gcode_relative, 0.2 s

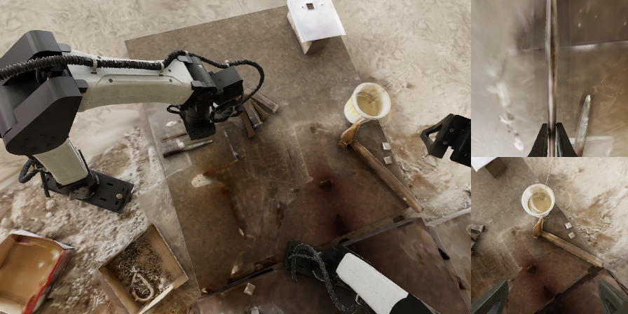R 272 -364 305, 46 0 -89, -1 -100 0, 93. L 232 106 30, -1 1 -100, -80 -61 0, 9. Camera 7 3 701, 27 -3 -96, 31 -94 11

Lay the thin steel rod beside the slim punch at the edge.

T1 G91 G1 X0.0 Y0.0 Z0.0 A0.0 B0.0 C0.0 S94.0
T2 G91 G1 X0.2 Y0.2 Z-5.6 A0.8 B0.5 C0.1 S0.0
